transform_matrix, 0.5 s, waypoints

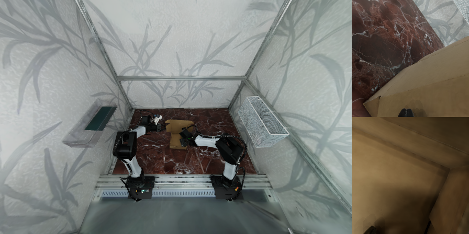R 319 -37 17, 46 14 -88, 32 -95 2, 66. L 389 136 132, 24 -91 -32, -59 -40 70, 0. Camera -116 47 878, 64 0 -77, 0 -100 -1
right matrix: 0.826 0.322 0.463 0.319 0.293 -0.947 0.135 -0.037 0.482 0.024 -0.876 0.017; gripper: 0.066
left matrix: 0.771 -0.590 0.240 0.389 -0.023 -0.403 -0.915 0.136 0.637 0.700 -0.324 0.132; gripper: 0.000

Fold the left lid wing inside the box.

right matrix: 0.843 0.325 0.429 0.311 0.320 -0.943 0.087 -0.047 0.433 0.064 -0.899 0.009
left matrix: 0.758 -0.606 0.243 0.370 -0.024 -0.397 -0.917 0.116 0.652 0.689 -0.315 0.137
